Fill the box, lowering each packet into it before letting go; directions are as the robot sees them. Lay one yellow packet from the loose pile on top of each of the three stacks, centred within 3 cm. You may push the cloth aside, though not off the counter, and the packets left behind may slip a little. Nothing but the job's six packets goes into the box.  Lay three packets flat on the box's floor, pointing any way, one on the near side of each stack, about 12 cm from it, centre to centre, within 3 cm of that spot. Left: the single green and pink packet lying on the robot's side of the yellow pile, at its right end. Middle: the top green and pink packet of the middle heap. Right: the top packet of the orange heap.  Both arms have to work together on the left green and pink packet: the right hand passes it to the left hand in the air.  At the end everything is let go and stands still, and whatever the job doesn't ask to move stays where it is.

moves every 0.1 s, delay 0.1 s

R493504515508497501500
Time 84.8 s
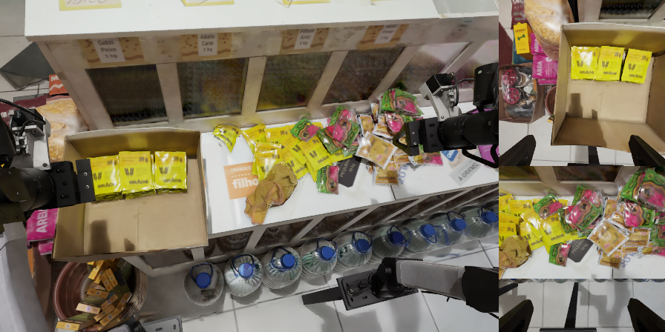C562 R606633341491589545598499522092 L431631305489588545597500523092

R487508529516495502500
R475524536522490504500
R465531539528486506500
R458539537529483507500
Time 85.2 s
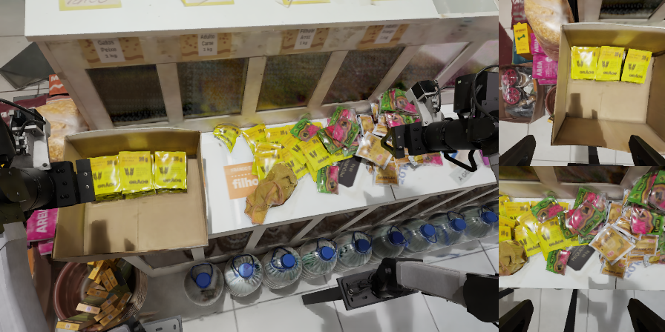C562 R603644346489587549597498526092 L431631305489588545597500523092

R455541539529482507500
R456540536527482507500
R458538533524483507500
R465529527521485506500
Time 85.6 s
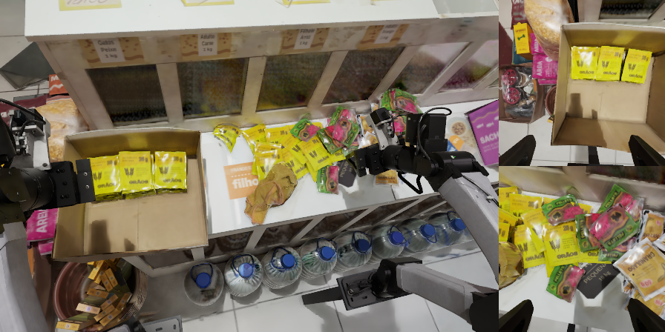C562 R592669350477579556592498539092 L431631305489588545597500523092

R469523524518487506500
R475517520514489505500
R478514515511491504500
R481508513510492504500
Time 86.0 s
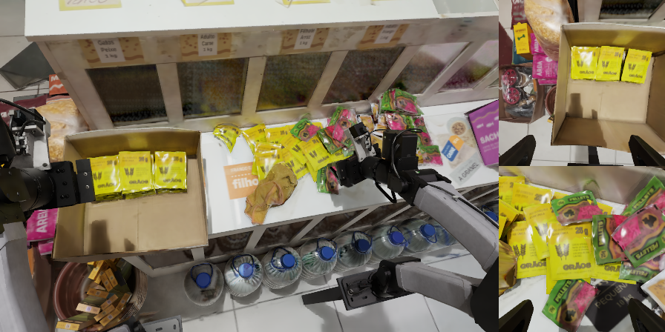C562 R586683353469574560588498548092 L431631305489588545597500523092

R483507510508492503500
R486506506506493503500
R487506503504494502500
R488502502503494502500
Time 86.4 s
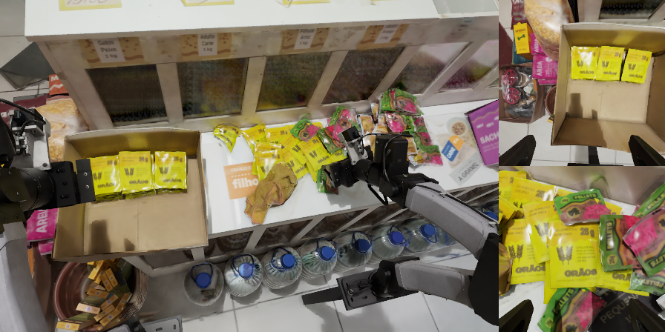C562 R583688355467572561586497550092 L431631305489588545597500523092

R489499503503495502500
R491496503504496502500
R491495503503496502500
R491496502503496502500
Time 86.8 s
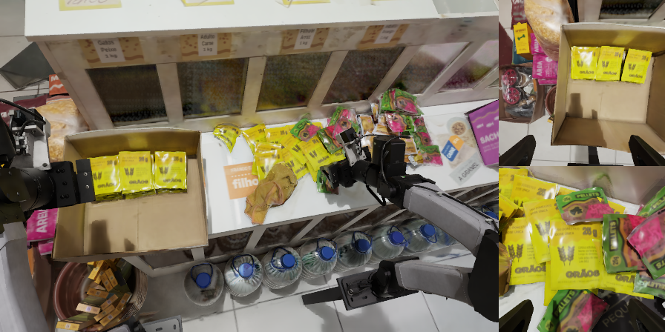C562 R583689355466571561586497551092 L431631305489588545597500523092

R491496502503496502500
R493497501502496502500
R495498501501497501500
R498500500
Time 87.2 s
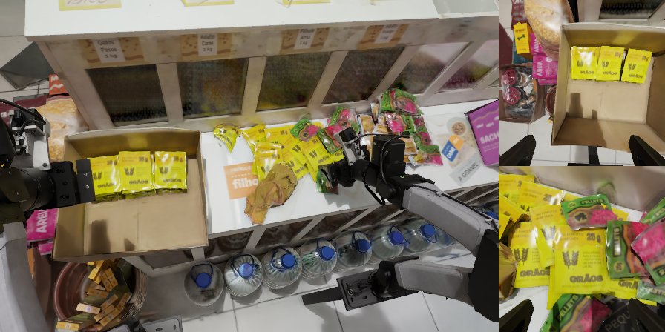C562 R581688355463570562585497553092 L431631305489588545597500523092

hold
hold
hold
hold
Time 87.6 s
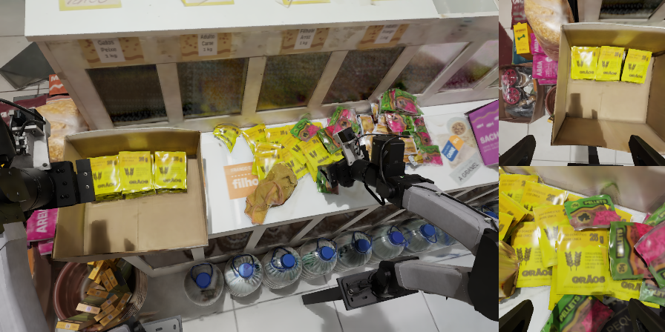C562 R580688355462570561584497555092 L431631305489588545597500523092

R497497511512499505500
R494494522523498509500
R496508519520498509495
R499514515515499507495
R503511513510501504500
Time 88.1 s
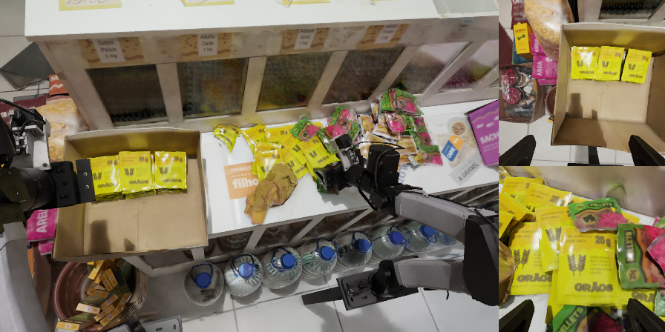C562 R578694356457561566582497557089 L431631305489588545597500523092

R503510510506502502500
R503506510504502501500
R503506508503502501500
R503506504501502500500
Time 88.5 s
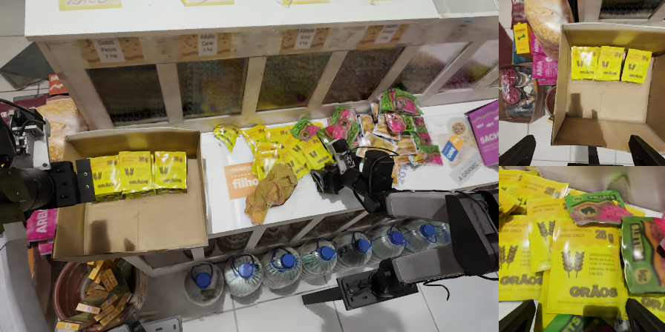C562 R578699358456558568582496557088 L431631305489588545597500523092

R504509501
R504508499
R504508498497502500500
R504508497496502500495
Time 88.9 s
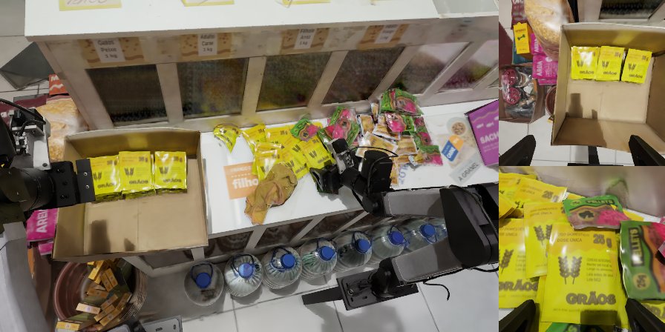C562 R578700360455556570582495557087 L431631305489588545597500523092

R505508497496502500495
R505508497496502500493
R504508497496502500493
R504508496496502500493
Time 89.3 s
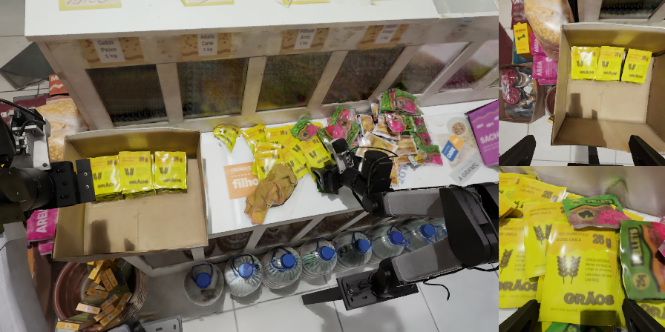C562 R578700360455556570582495557080 L431631305489588545597500523092

R503507496496501500493
R503507496496501500493
R503507496496501500493
R502507496497501499495
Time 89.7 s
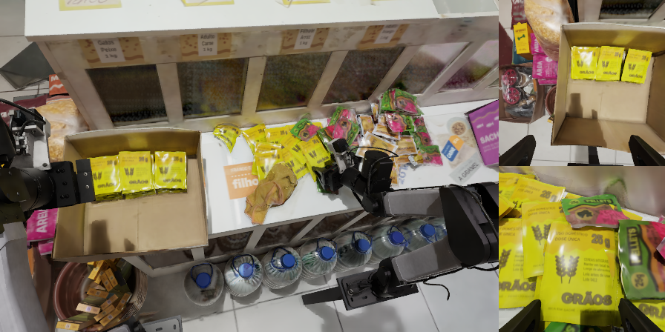C562 R578700360456556570582495556075 L431631305489588545597500523092

R502507496497501499495
R506506484494501499506
R510506471491500498500
R511496469492501499500
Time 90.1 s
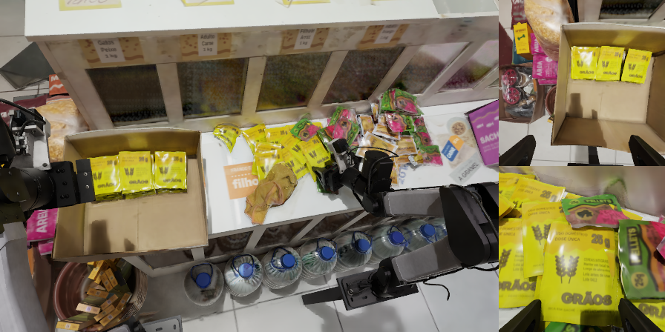C562 R579700359456556570583495556074 L431631305489588545597500523092

R509488473494500499500
R502477488500499500500
R499466501507499501500
R497468507509498501500
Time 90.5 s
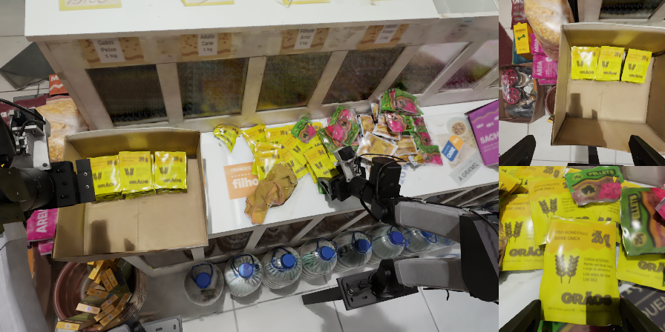C562 R582700350458564564584500555075 L431631305489588545597500523092

R496471511510498501500
R496474513510498501500
R496473514511499501500
R496472516512498501500
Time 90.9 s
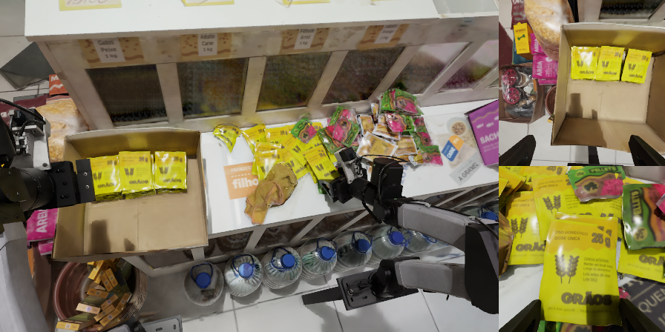C562 R583699348458566563584501555075 L431631305489588545597500523092

R496471516512499501500
R496473516511499501500
R496477514510499501500
R497485510507499501500
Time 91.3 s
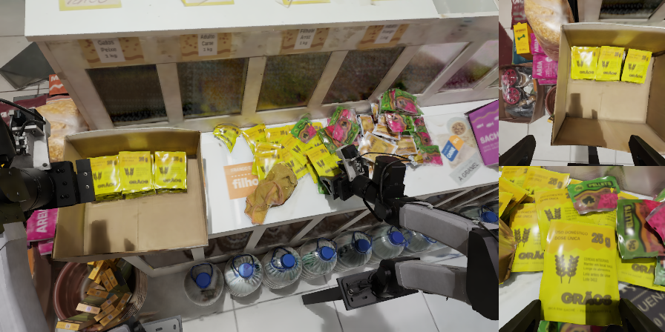C562 R582695350458562566584499555075 L431631305489588545597500523092

R498492506505499501500
R499494504503499500500
R499496502
R499498501
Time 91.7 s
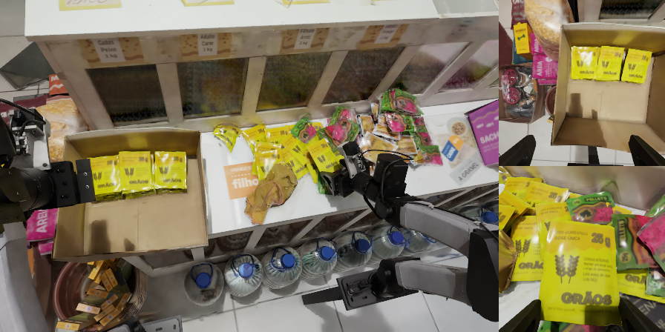C562 R582693352457559568584497555075 L431631305489588545597500523092

hold
hold
hold
hold
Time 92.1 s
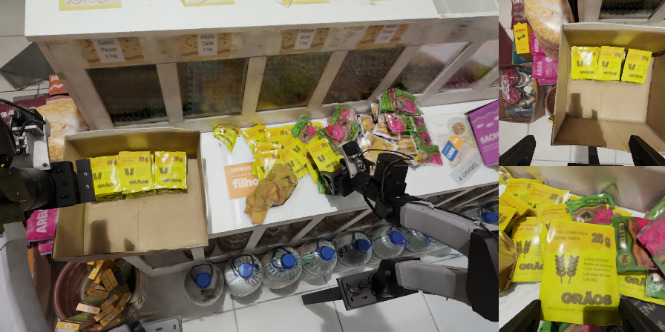C562 R582692352457559569583496555075 L431631305489588545597500523092

R490500489498487499500 L510500508503504500500
R481501478495475497500 L521500515506509501500
R473492472495461496500 L544504525509517501500
R469487466494453495500 L561504530512524500500
R466485466494449495500 L573503532515528500500
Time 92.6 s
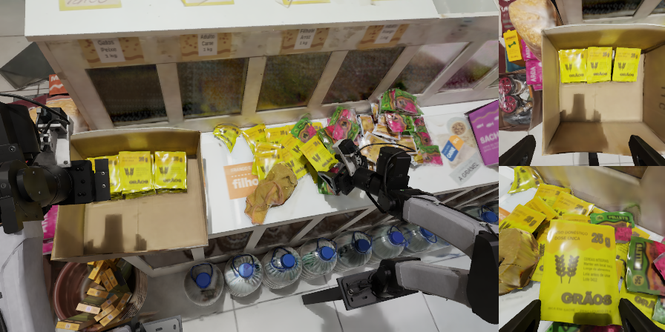C562 R576686352443557559568491573074 L440635309495588548599500510092

R464488464493446494500 L577503534517530499500
R459498465490447494500 L580506536517532498500
R456502464488447494500 L582507537517533497500
R453507465488452495500 L582510537516535497500
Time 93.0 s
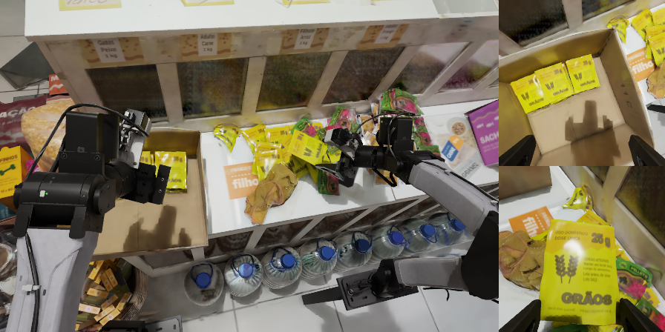C562 R566675353426559532524479595074 L465640317512583554597501476092

R457510468487457495500 L583515537515538497500
R465515470486466495500 L582524536513540498500
R471516472486472495500 L581529534511541499500
R479517472485478496500 L574528530510538499500
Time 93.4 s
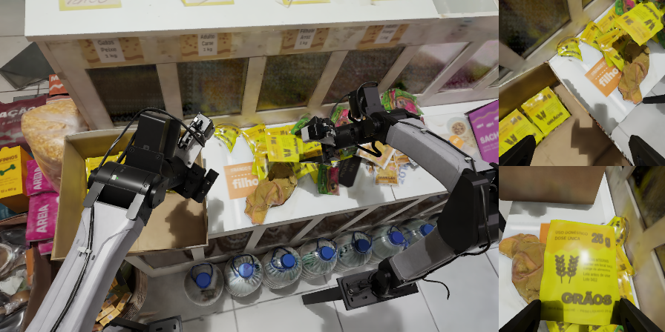C562 R550672354422563502482475595074 L489649326533579552582504442092

R484516473485482496500 L567527526509535499500
R489516475484486496500 L554521521508529498500
R491516475484489496500 L546515517507525497500
R493515477484491496500 L537507515507520497500
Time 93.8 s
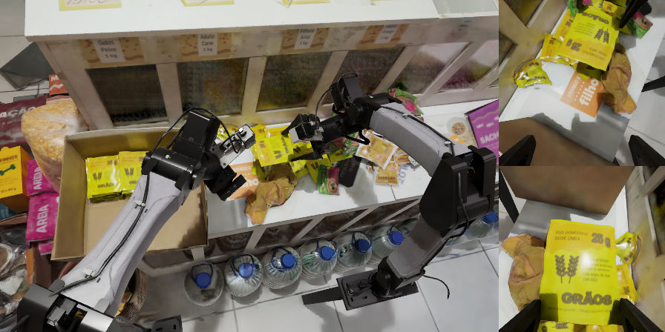C562 R544672355424565491466474590074 L507662333546579540560506420092

R494515478484493496500 L533500514507517496500
R497515478484495496500 L528496513507514496500
R500516476484497496500 L525495511506512496500
R502516475483498496500 L522495509505510496500
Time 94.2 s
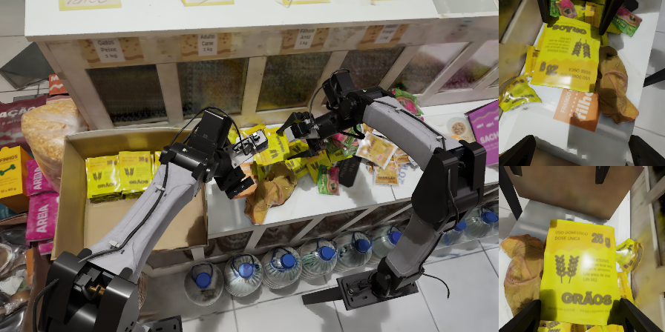C562 R541672355425565487461473588074 L514667336551579536549508413092

R502516476483499496500 L520495508504508496500
R502516476483499496500 L516493507503507496500
R502516477483499496500 L514492506503505496500
R503515478484499497500 L512491505503505496500
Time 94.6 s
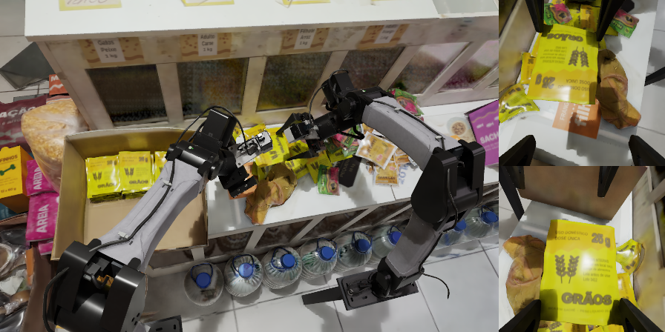C562 R541673354426565485460475588074 L516668337552578534545509411092

R504511482487499497500 L511491503503504496500
R504506486491500498500 L511491503502504496500
R503503489494500498500 L511491503502504496500
R502502493496500499500 L510493503502504497500
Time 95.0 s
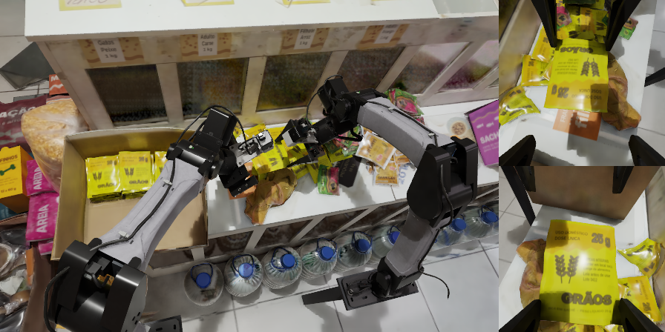C562 R541675351427565478459484590074 L517668338553577534545509411092

R502502495 L506496502501503498500
R501502497 L503499501
R501502498
hold
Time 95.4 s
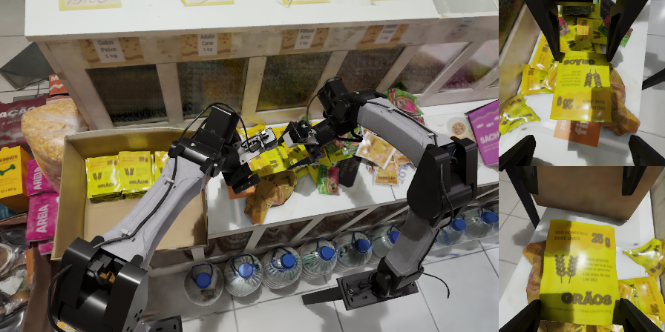C562 R541676349428565476459487590074 L519666338556576534542509410092

hold
R500499502
R500499502
R500499502
hold
hold
hold
hold
R500499502
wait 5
L509503505503502495500
L517506511505504491500
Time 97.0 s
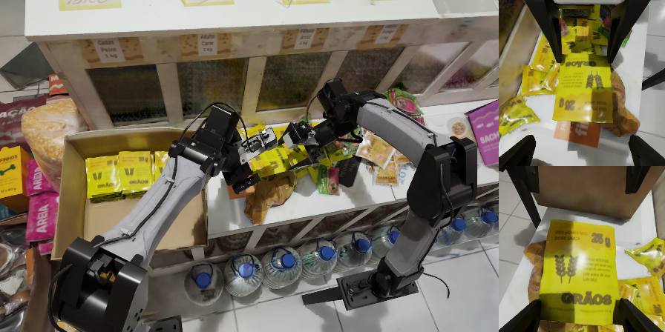C562 R542676349428565476459488590074 L519666338557575534542509410092

L520513512504505490500
L518522508502505491500
L514525503499504494500
L511523501499502496500
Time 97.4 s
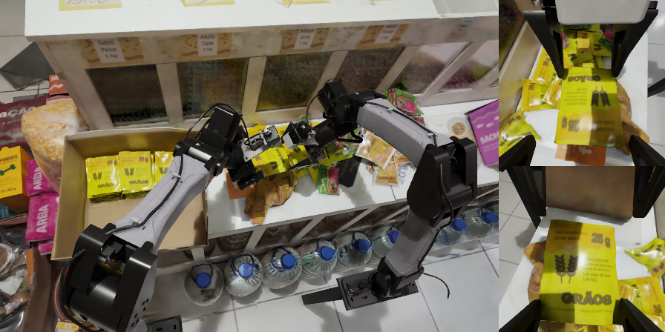C562 R542676349428565476459488590074 L524669342563570534539510408092

L510517500
L510515498499501498500
L509514497
L507515496497500499500
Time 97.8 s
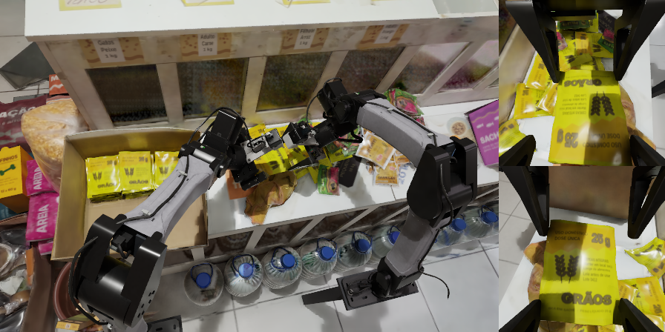C562 R542676349428565476459488590074 L526673344564569534537510408092

L504512496497500499500
L503509496
L502507496
L502506496
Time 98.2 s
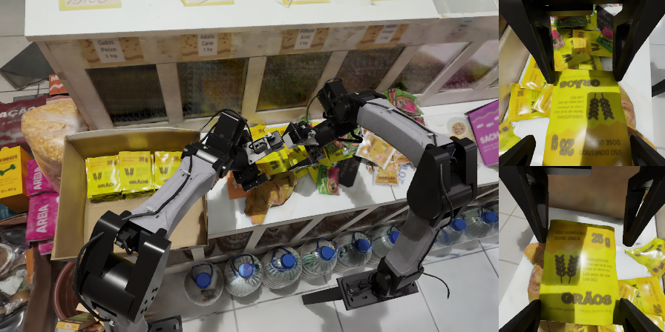C562 R542676349428565476459488590074 L527674344564569533537509408092

L502506496
L502506496
L502507496
L501506496
L500504497
L500502499
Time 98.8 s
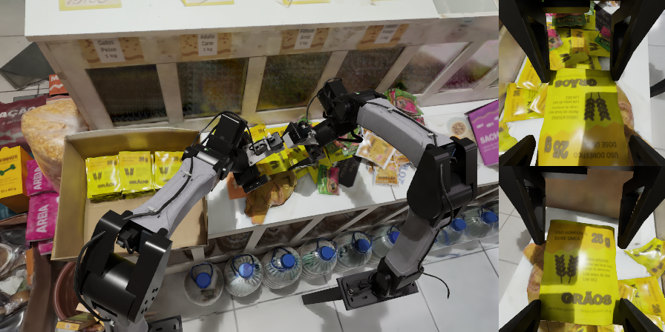C562 R542676349428565476459487590074 L528676343565569532537508408092

hold
hold
L500501500500500500495
L499501500500500500495
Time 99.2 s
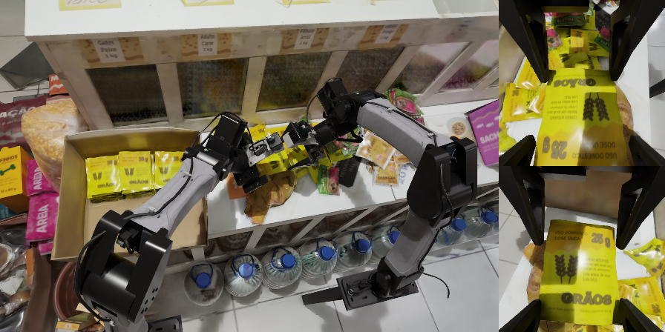C562 R542676349428565476459487590074 L528676343565569532537507408091

L500501500500500500493
L500500500500500500493
L500500500500500500493
L500500500500500500493
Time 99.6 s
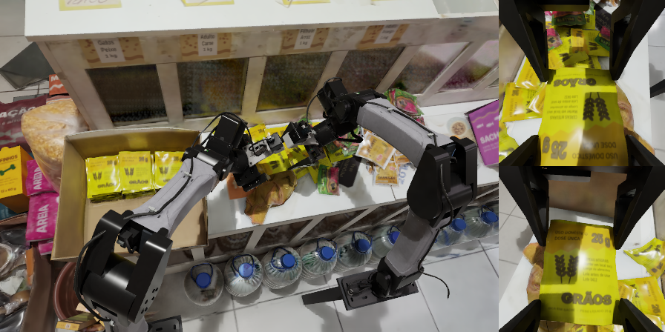C562 R542676349428565476459487590074 L528676343565569532538508408082

L500500499499500500493
L500500498499500500493
L501500497499501500493
L501500497499501500495
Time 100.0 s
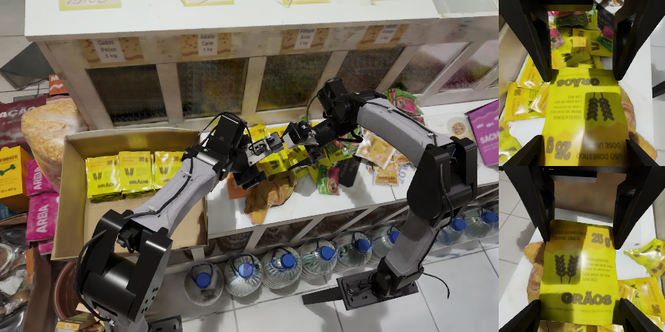C562 R542676349428565476458487590074 L528676344565569533538508408075

L501500497499501500495
L501500497499501500506
L501500497
L501500497
L500500497
L500500498
L500500498
L500500498
L500500498
L500500498
L500500498
L500500498
L500500498
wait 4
R500500500500500500518
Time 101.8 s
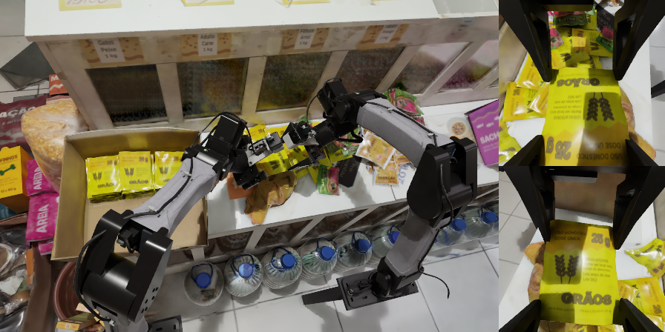C562 R542676349428565476458488590074 L528676343565569532538507408074

R500500500500500500518
R500500500501500500511
L499498505503498501500
L499498505503498501500
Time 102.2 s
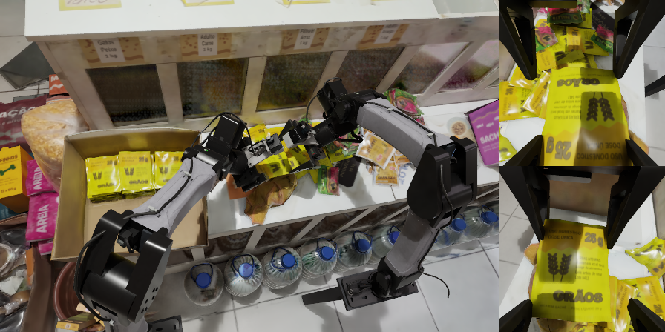C562 R542676349428565476459488590092 L528677342566569529537504407074

L499498505503498501500
L499498505503498501500
L499498505503498501500
R509490500500499500500 L487492504502495502500
R517481500498499499500 L475487502500491503500
R523476511500508500500 L454471496502472504500
R528476520501518500500 L436455489504454505500
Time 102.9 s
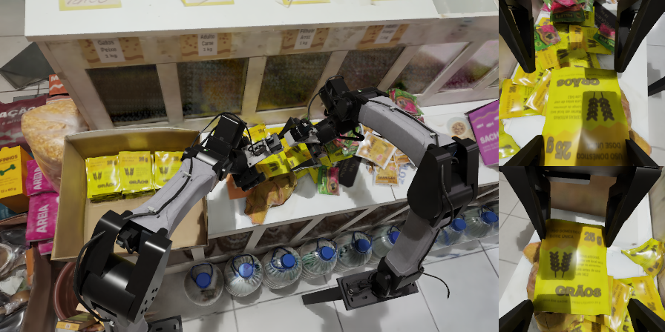C562 R543674351427565477459486590092 L526676342563570532540506408074

R536484515500534501500 L427445481506444504500
R538489508499547503500 L428438482510442503500
R543498498496556502500 L431452482510450500500
R546502502496562502500 L429470480508458498500
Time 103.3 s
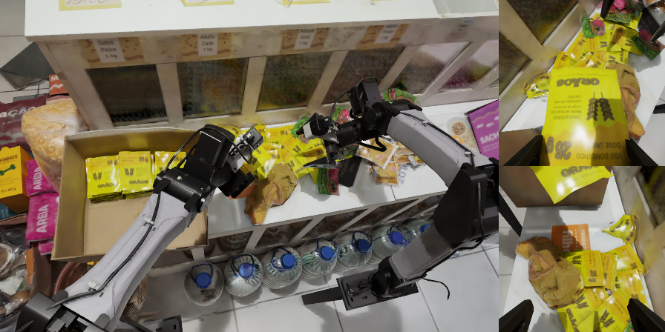C562 R554670351423564501491487599092 L509658334541568560573515434074

R548508504496565503500 L420492483506466496500
R550513505496566503500 L415502485507471495500
R550516505496567504500 L409508488508473495500
R550517505496568505500 L413505489510475494500
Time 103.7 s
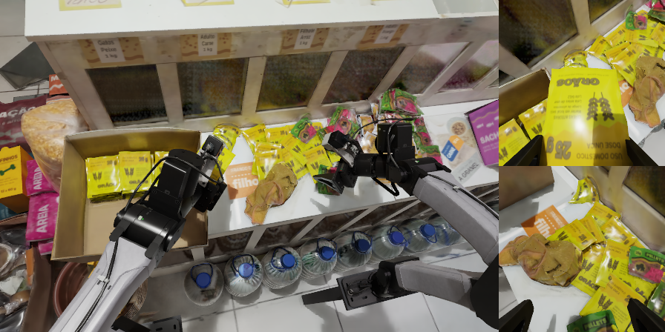C562 R568674345436565540547492588092 L487656325522566572590515458074

R545519503497567507500 L417500492513477494500
R541520499498565508500 L420498493514478494500
R535519499499558507500 L420495496516477496500
R531517499501552505500 L419492499518476497500
